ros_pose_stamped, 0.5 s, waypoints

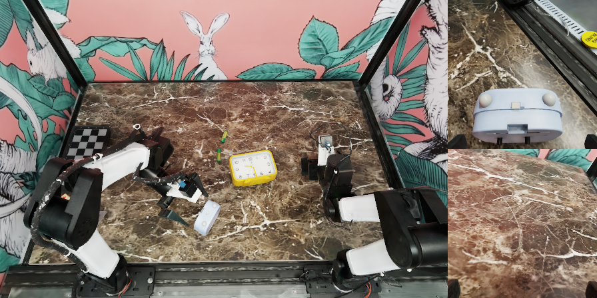R 360 -305 67, 90 -13 -42, -4 -98 22, 96. L 174 95 98, -43 -71 -55, -86 51 2, 95. Camera -83 20 836, 52 -1 -85, -1 -100 0
right_pose: {position: {x: 0.3599, y: -0.3051, z: 0.0667}, orientation: {x: 0.841, y: 0.040, z: 0.530, w: 0.103}}
right_gripper: {position: 0.0960}
left_pose: {position: {x: 0.1743, y: 0.0952, z: 0.0976}, orientation: {x: 0.440, y: -0.763, z: 0.229, w: 0.415}}
left_gripper: {position: 0.0952}

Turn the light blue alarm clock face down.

right_pose: {position: {x: 0.3599, y: -0.3051, z: 0.0668}, orientation: {x: 0.841, y: 0.040, z: 0.530, w: 0.103}}
left_pose: {position: {x: 0.1752, y: 0.0930, z: 0.1073}, orientation: {x: 0.433, y: -0.748, z: 0.251, w: 0.435}}
left_gripper: {position: 0.0960}
